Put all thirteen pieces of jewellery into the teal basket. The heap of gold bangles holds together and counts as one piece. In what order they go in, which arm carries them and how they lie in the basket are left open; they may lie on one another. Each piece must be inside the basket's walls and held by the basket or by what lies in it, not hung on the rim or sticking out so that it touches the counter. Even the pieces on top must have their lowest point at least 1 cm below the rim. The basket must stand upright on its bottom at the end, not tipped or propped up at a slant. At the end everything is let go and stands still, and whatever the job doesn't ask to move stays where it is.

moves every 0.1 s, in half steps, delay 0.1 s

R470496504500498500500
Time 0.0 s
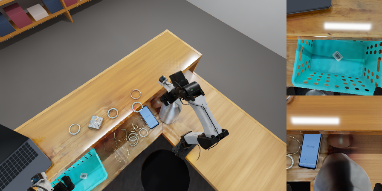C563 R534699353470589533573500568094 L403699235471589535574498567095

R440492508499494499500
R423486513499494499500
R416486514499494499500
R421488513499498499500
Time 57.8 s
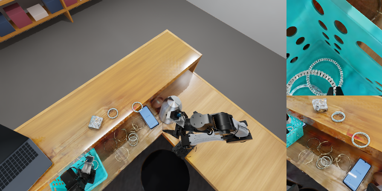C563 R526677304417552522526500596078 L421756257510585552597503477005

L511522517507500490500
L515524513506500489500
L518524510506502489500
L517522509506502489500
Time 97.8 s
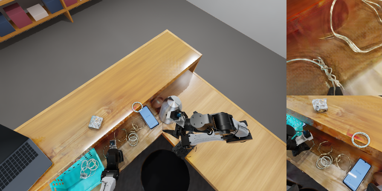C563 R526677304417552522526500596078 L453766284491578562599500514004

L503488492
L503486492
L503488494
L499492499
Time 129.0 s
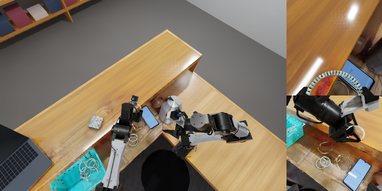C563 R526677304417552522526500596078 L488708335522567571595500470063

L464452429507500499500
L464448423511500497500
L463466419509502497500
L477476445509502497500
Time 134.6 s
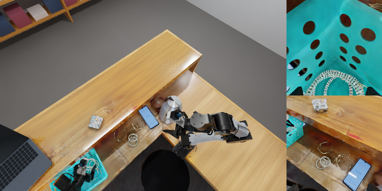C563 R526677304417552522526500596078 L416757262517565574597503475076

L520504497499504490500
L513502496499502493500
L507504496
L503504497
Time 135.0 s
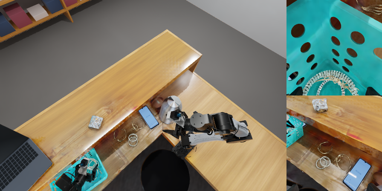C563 R526677304417552522526500596078 L418757262522564574596500472076

hold
hold
hold
hold
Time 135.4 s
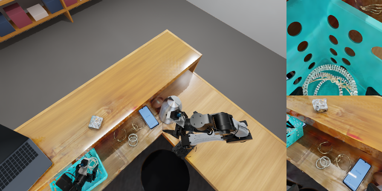C563 R526677304417552522526500596078 L419758262522564574596498472076

hold
hold
hold
hold
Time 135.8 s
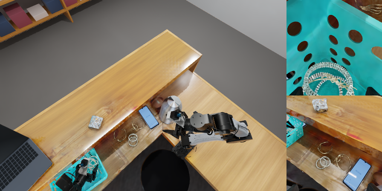C563 R526677304417552522526500596078 L419758262523564574596498472076

L499480493497496500500
L499462487494492500500
L502438479493488498500
L499418476493484501500
L499404470493482501500
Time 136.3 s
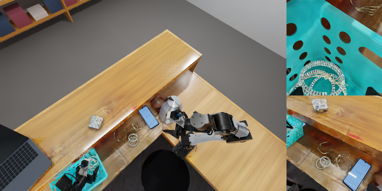C563 R526677304417552522526500596078 L421754260523565573596496473076

L501402463489478500500
L526402469486474497500
L548402478483472497500
L566430500485472496500
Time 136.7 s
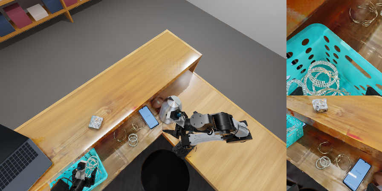C563 R526677304417552522526500596078 L423738256516566573598497481076

L569456519486472497500
L560480531487470498500
L525492520492470500500
L517496526496468504505
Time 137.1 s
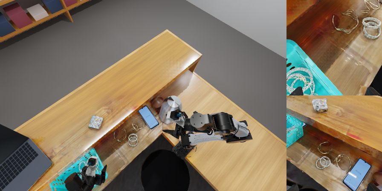C563 R526677304417552522526500596078 L439732260516571569598495483076

L518498536500466506505
L543494550503470509500
L519488540506472509500
L509490544508468509500
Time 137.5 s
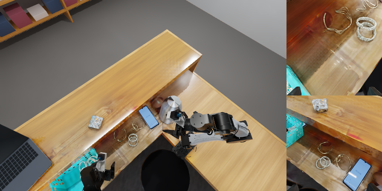C563 R526677304417552522526500596078 L449734264513575565599494487080

L511498548508466509500
L536508557507470507500
L518500547508472506500
L512496550511470506508
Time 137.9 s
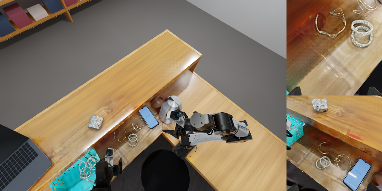C563 R526677304417552522526500596078 L458738269508577564600496492080

L516496554514468506508
L537504561514472506505
L522494551515474504500
L516488557518472504500
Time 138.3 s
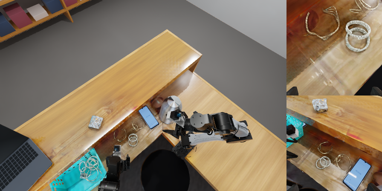C563 R526677304417552522526500596078 L466744273503579562600498498088

L523484564520470503500
L543492573518472504500
L529480564520476503500
L525476568521474502500
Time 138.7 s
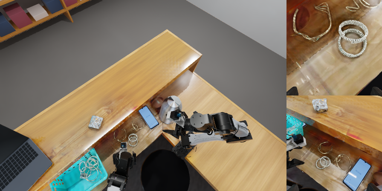C563 R526677304417552522526500596078 L473750278498580560600501503088

L523476570523472500500
L531484575521474502500
L532486564520478500500
L516484560520478500500
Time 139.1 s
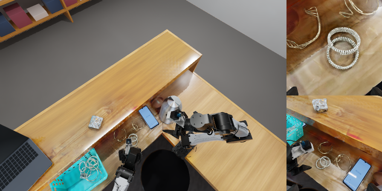C563 R526677304417552522526500596078 L479754284493580560600502509088

L506478558520480500500
L501478555520482500500
L501476550518484502500
L501476544518484502500
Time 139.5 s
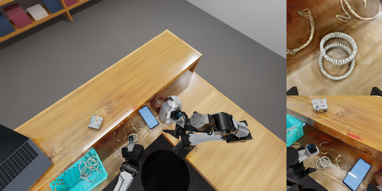C563 R526677304417552522526500596078 L482757288491579560599502513088

L501474544518486502500
L502476542518486502500
L499476542516486502500
L501474541516488502500
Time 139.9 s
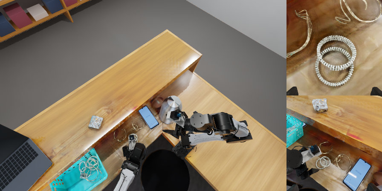C563 R526677304417552522526500596078 L483759290489579560599502515088

L499470537516488502500
L495470530517488503500
L494468528517490503500
L494468528516490502500
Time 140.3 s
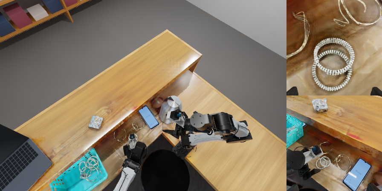C563 R526677304417552522526500596078 L483759292489579560599502516088

L494470525516490502500
L494470525516490502500
L494474523513492502500
L497478517510494502500
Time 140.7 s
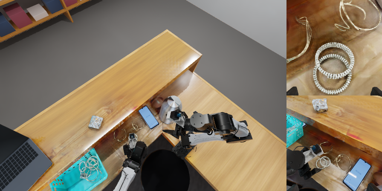C563 R526677304417552522526500596078 L483757293487577563598501519088

L498488510506496500500
L500496503
hold
hold
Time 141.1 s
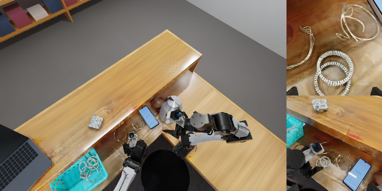C563 R526677304417552522526500596078 L483755295485574565598501521088

hold
L499512504499510501500
L497522511499520501500
L497534520497528500495
L494548520497534500495
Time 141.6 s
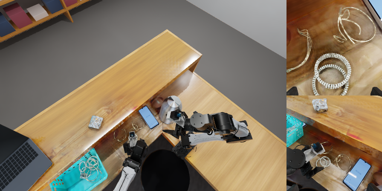C563 R526677304417552522526500596078 L483755297487573567598501518087

L495560524494534500492
L501564527494534500495
L508556528497526500500
L508544528499520499500
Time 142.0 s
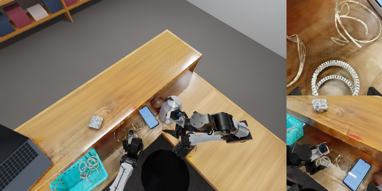C563 R526677304417552522526500596078 L481763301494575566600502507080

L511524526503514497500
L508510526504510496500
L505500520504508496495
L503498514503506497495
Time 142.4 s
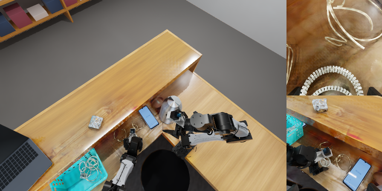C563 R526677304417552522526500596078 L482769304497575566600502502079

L501500507500506497490
L500502503500506497490
L500504503499506499490
L499506501499506499490
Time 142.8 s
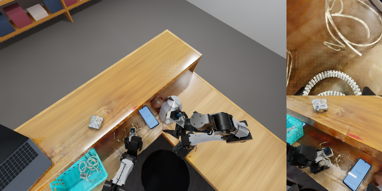C563 R526677304417552522526500596078 L482768305498574567600501502066

L500506500499504499490
L503504500499504499490
L501504499499502499495
L500504497500500500495
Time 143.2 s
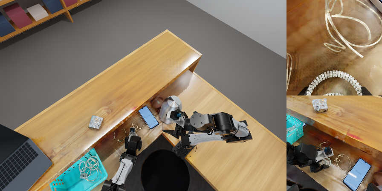C563 R526677304417552522526500596078 L482768306499574567600501500060

L500484497500500500495
L500464497500500500505
L500440497
L500416497
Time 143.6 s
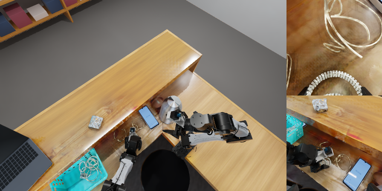C563 R526677304417552522526500596078 L482768306500575566600501500060

L499418499
L497436500
L497464494
L496482493
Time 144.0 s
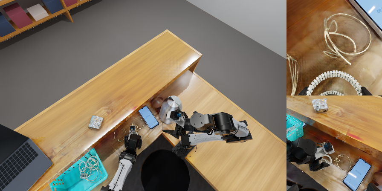C563 R526677304417552522526500596078 L483760306501574567600500499060

L496480496
L497476497
L497476500
L499476501
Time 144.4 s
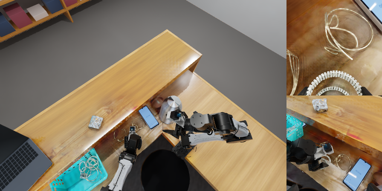C563 R526677304417552522526500596078 L482760305500576565600501499060

L499484504
L500494503
hold
hold
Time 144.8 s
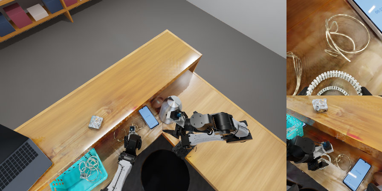C563 R526677304417552522526500596078 L482757306501575567600500499060

hold
L479470484499502501500
L459440467500504503500
L441432451500506503500
L437444441499510501500
L440482427491512503500
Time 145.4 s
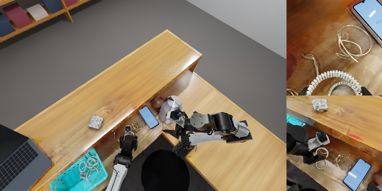C563 R526677304417552522526500596078 L475745303499571570600501500060

L461518437484514504500
L466522436484514501500
L463514436487516501500
L450504429489514500500
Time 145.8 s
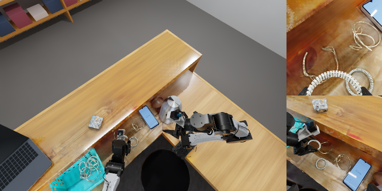C563 R526677304417552522526500596078 L466741296499572569600503498060

L464504443492514500500
L468504444492516500500
L468512439490516498500
L456510429489516500500
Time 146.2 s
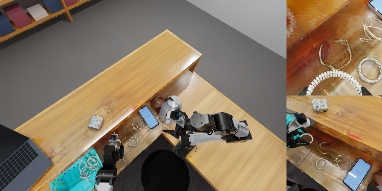C563 R526677304417552522526500596078 L457736288500572570600504496060

L470510443490514498500
L474510444490518498500
L473514440489520497500
L459512432489518497500
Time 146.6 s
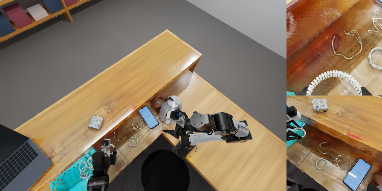C563 R526677304417552522526500596078 L448733281500572569600505495060

L475512443490516496500
L481514443492520494500
L478516443490522493500
L461512434493520493500
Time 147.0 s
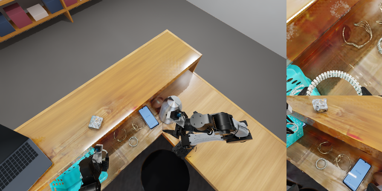C563 R526677304417552522526500596078 L438731272500574568600506493060

L479508450494520494500
L484508455497522494500
L481508454499524493500
L463510447500522494500
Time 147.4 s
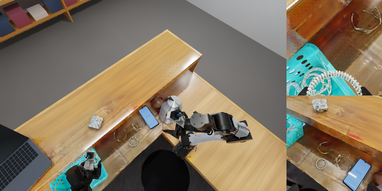C563 R526677304417552522526500596078 L429732263501576565599506491060

L478508463502522493500
L493536479500526492500
L500562489499526490500
L496580490497524489500
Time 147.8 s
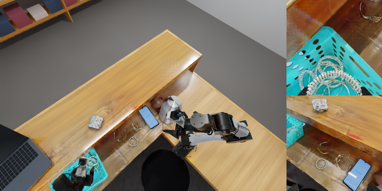C563 R526677304417552522526500596078 L421733257503577564599507487060

L501592499499518487500
L511584511500518489500
L517570520504516490500
L515556521506514492500
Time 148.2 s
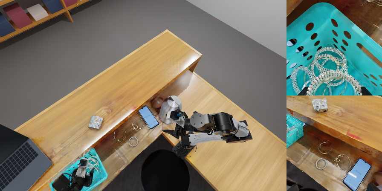C563 R526677304417552522526500596078 L418745255508579560598504482060

L517550520506512492500
L521544516504510490500
L524540513504510487500
L525538512504510487500
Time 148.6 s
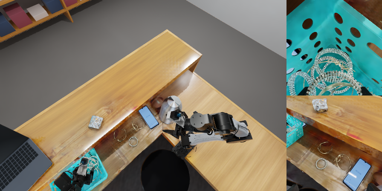C563 R526677304417552522526500596078 L417751257509579561598505480060

L527536510503510486500
L528536506502510487500
L528536506502510487500
L530534505500508486500
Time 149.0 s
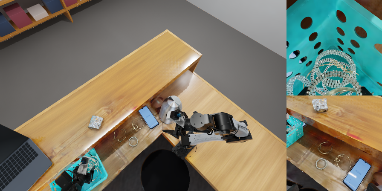C563 R526677304417552522526500596078 L416753259509579561598505479060

L531532503500508486514
L531526500500508486514
L531524498500506486510
L533524496500506486500
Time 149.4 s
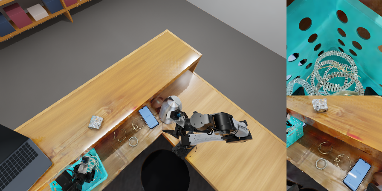C563 R526677304417552522526500596078 L416754259509578561597506478073

L533524496499506484500
L528520498500506486500
L517510500502504490500
L510504499
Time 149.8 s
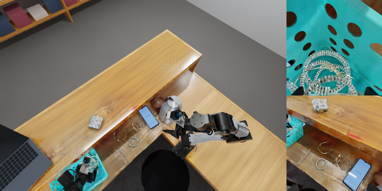C563 R526677304417552522526500596078 L419757259514578561597501476073

L506500500
hold
hold
hold
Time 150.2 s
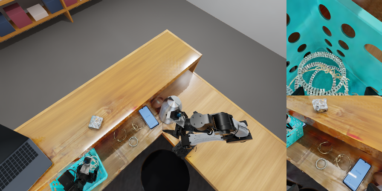C563 R526677304417552522526500596078 L421757259517577562597499475073

hold
hold
hold
hold
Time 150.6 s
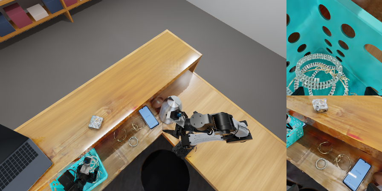C563 R526677304417552522526500596078 L421757259517577562597499475073

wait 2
L499480493499498501500
L500460486497494503500
L502434476496492501500
L499410473496490504500
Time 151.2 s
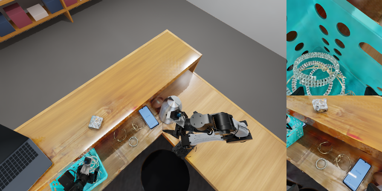C563 R526677304417552522526500596078 L422756258517577561597498475073

L503392469493488504500
L510388462489486503500
L536412476484484498500
L558440497482482496500
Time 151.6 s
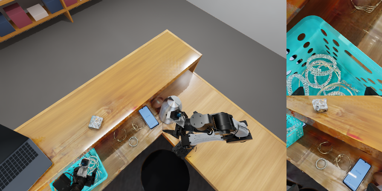C563 R526677304417552522526500596078 L423739256512577563597503478073

L575464511480482494500
L568480521480478497506
L555482530484474501506
L549484539489472505500
